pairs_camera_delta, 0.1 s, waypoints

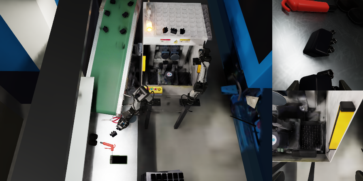R 594 -268 2004, 0 -1 100, 100 -1 0, 94. L -161 354 1998, -63 76 16, -77 -64 0, 53. Camera 1954, 1 -47 -88

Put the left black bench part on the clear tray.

R: position x=+0 y=+0 z=+0 grip=+1 | L: position x=+0 y=-8 z=-11 rotation rx=-1.7 ry=-1.3 rz=+1.5 grip=-13
